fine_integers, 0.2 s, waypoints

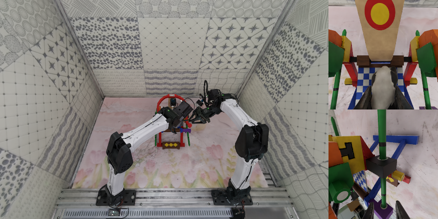R 372 -118 180, -1 71 -71, -1 -71 -71, 31. L 364 4 207, 62 -1 -79, -1 -100 1, 34. Camera -118 57 881, 64 -1 -77, 0 -100 0
37201,-11751,17969,-23587,98,236,3139,36373,434,20671,29582,-36,10253,3396

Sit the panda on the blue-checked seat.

37194,-11762,17975,-23589,121,242,3072,36499,636,19575,29644,-29,10308,0
